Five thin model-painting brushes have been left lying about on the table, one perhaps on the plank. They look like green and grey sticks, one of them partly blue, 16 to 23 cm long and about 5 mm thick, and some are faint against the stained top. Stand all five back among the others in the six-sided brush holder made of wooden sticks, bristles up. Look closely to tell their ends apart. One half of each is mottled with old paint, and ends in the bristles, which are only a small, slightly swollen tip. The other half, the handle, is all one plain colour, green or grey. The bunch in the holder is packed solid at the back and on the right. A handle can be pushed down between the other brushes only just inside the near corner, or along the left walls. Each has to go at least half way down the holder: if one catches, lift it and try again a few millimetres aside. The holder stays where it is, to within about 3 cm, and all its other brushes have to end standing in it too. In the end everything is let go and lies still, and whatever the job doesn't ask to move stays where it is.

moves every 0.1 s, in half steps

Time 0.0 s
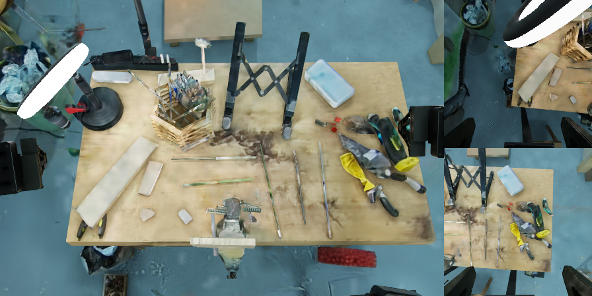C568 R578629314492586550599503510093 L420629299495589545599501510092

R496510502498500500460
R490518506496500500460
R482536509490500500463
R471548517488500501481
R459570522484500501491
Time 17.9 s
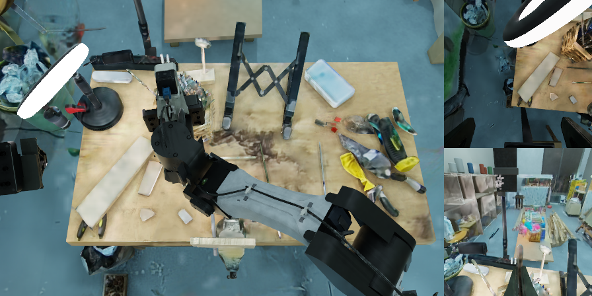C568 R473644348480501598598498520005 L420629299495589544599501510092

R500482500
R502476500
R502470500
R508472496
R514474495
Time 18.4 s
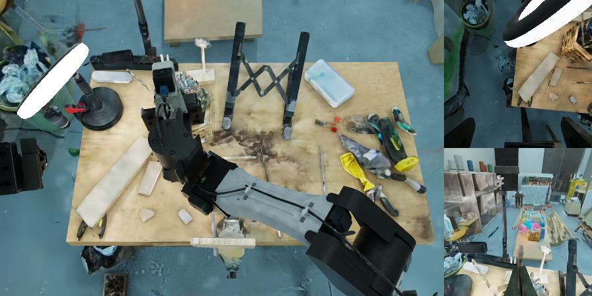C568 R473644348480503598598497520005 L420629299495589544599501510092

R518474493
R523476489
R529476487
R533476487
R533478487
R533482487
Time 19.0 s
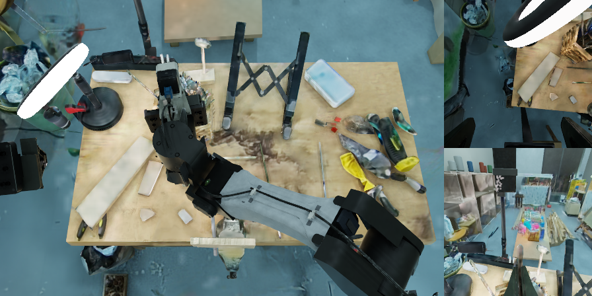C568 R475643347480502598598497520005 L420629299495589544599501510092

R526490491
R520496495
R518500495
R516506497
R514512497498500498497
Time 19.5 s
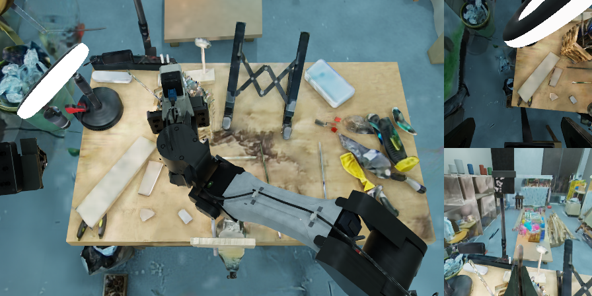C568 R475642346480501598598499520005 L420629299495589544599501510092

R512516499
R512522499
R510528498
R510532498496500496497
R508540500494500494497
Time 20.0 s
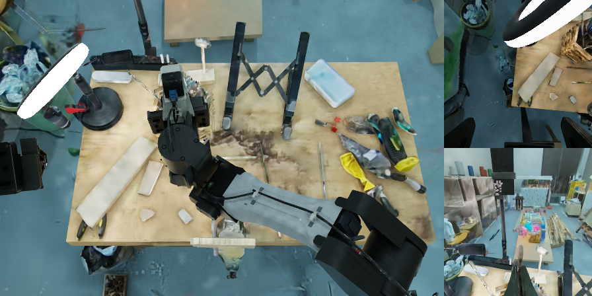C568 R476642346480500598598500520005 L420629299495589544599501510092

R506544500494500494497
R504548500494498494497
R504552500492498492497
R504560500492498492497
R502562500492498492497
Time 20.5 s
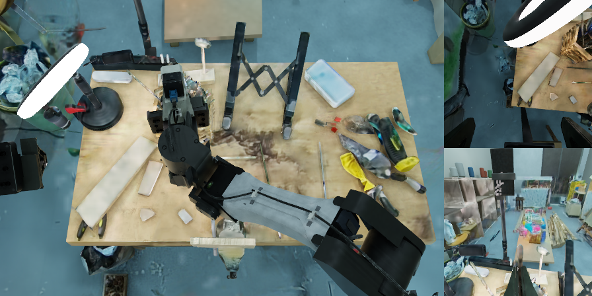C568 R475642346480499598598501520005 L420629299495589544599501510092

R502568500490498490497
R502574500489498487497
R500578502489498487497
R500582502489498487497
R500500500500500500497
hold
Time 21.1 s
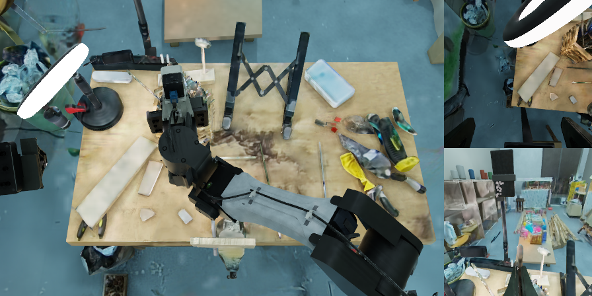C568 R475642346480498598598502520005 L420629299495589544599501510092

hold
R500504500
R500498500
R500492500
R500488500
R502482500
R504474500
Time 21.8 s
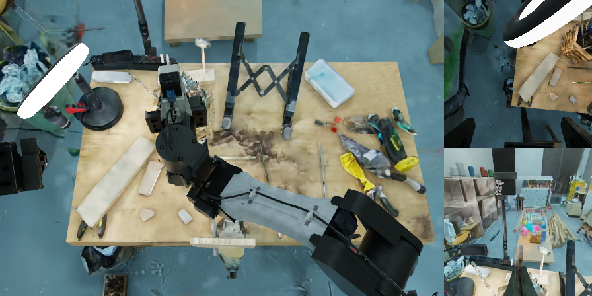C568 R474642346480500598598500520005 L420629299495589544599501510092

R504470500
R510470498
R516470497504500506497
R522472495504500506497
R526474493504500506497
R532474491
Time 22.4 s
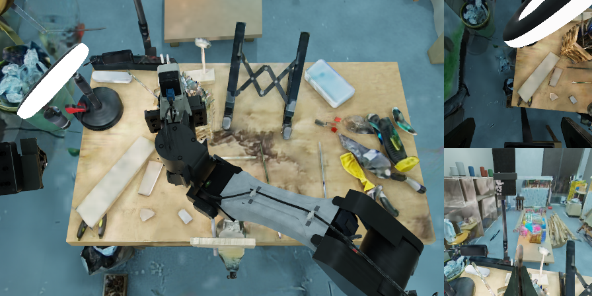C568 R475642346480499598598500520005 L420629299495589544599501510092

R534476492
R536478492
R536480492
R528488495
R520494497500500502497
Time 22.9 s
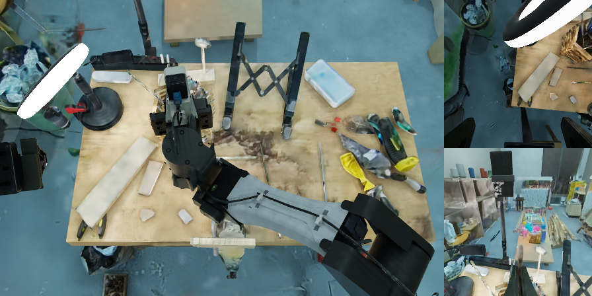C568 R477641345480499598598501520005 L420629299495589544599501510092

R516498497
R516504499
R514508501498500500497
R514512501
R512516501
R512522503498500498497
R512526503
R510534504496500496497
R508542504494500494497
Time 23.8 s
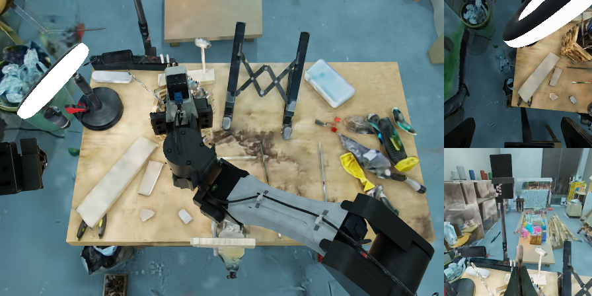C568 R477640345480498598598502520005 L420629299495589544599501510092

R508544504494500494497
R506546504494500494497
R506546504494500494497
R508546506494500494497
R508548506494500494497
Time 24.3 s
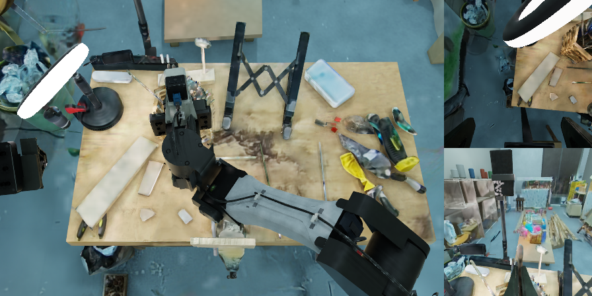C568 R476642345480498598598501520005 L420629299495589544599501510092

R506554506492500492497
R504558506492500492497
R504562506492500490497
R504568508490500490497
R502572508491500488497
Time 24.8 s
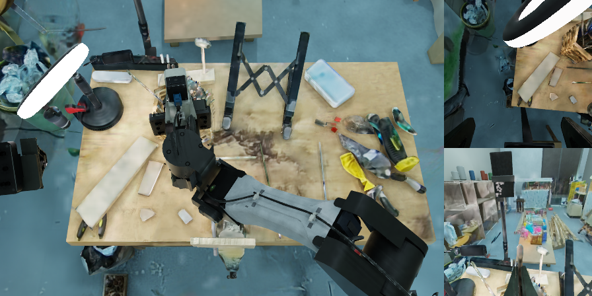C568 R476642345480497598598503520005 L420629299495589544599501510092

R500500500500500500497
hold
hold
R500504500
R500496500
R498488500500502496497
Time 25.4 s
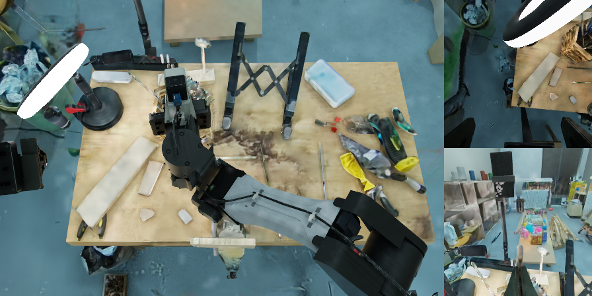C568 R476642345480497598598502520005 L420629299495589544599501510092

R496480500500506492497
R492472498502508490497
R492474498505514484497
R490484498505518480497
R492500500503522472497
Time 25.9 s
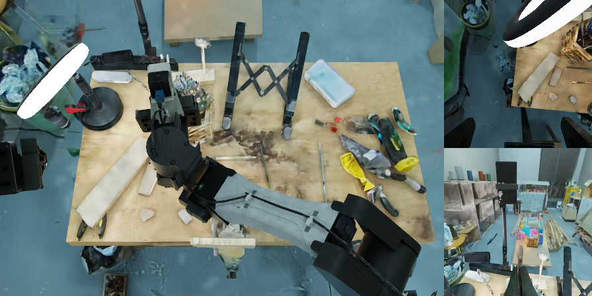C568 R472636344484496599599496516005 L420629299495589544599501510092

R494508500501524470497
R498508500501524470497
R500506500501522472497
R502506502501520476497
R504506502501518480497
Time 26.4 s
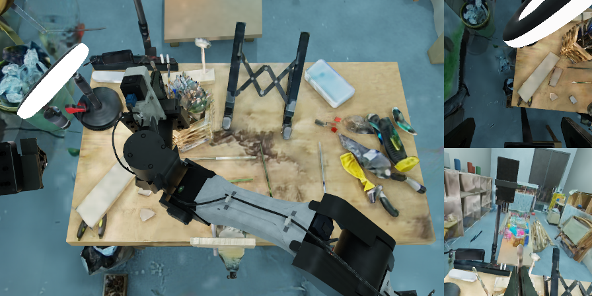C568 R469637344493496600598481506005 L420629299495589544599501510092

R506506502501514484497
R506504502501510488497
R506502502500508492497
R506500502500506496497
R506502502
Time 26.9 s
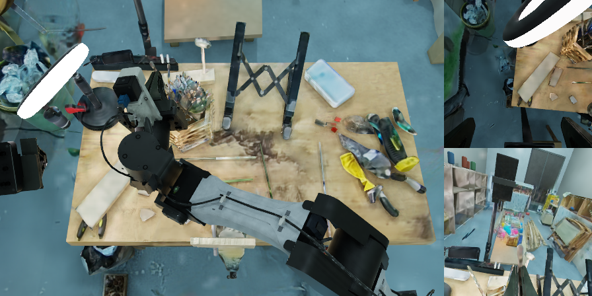C568 R470637344497496600597476502005 L420629299495589544599501510092

R504502502
R504502502
R504502504
R504504502
R504504502
R504504502
R504504502
R504504502
R502504502
R502502502
hold
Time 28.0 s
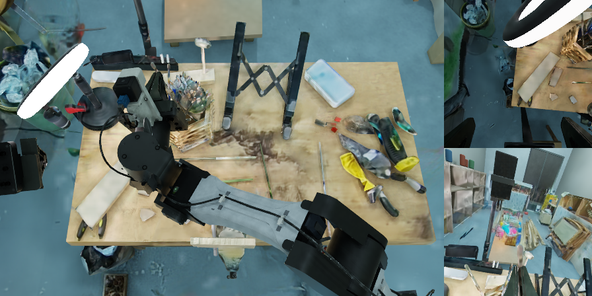C568 R470638344498497600597475501005 L420629299495589544599501510092

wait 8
R502506502
R502512502498500502497
R502516502
R502522504
R502528504
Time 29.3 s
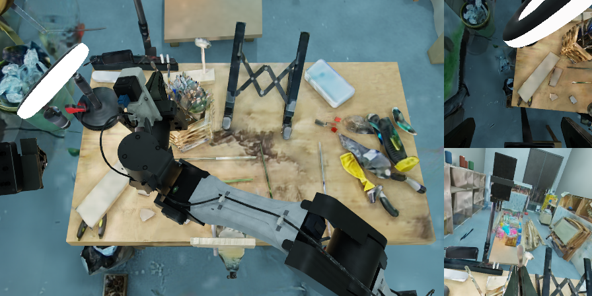C568 R470638344498496600597476501005 L420629299495589544599501510092

R504530504
R504532502
R506534502496500500497
R506536502
R506542502
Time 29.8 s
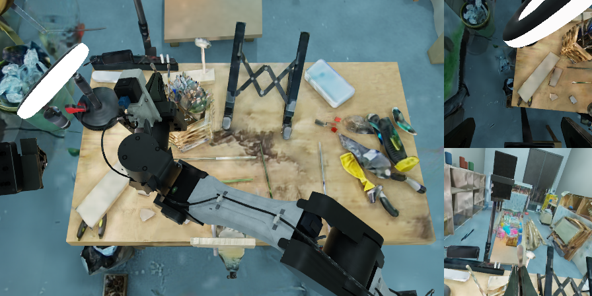C568 R469639344499496600597477501005 L420629299495589544599501510092

R506546500
R508546500494500498497
R508548500494500498497
R508548500494500498497
R508548500494500496497
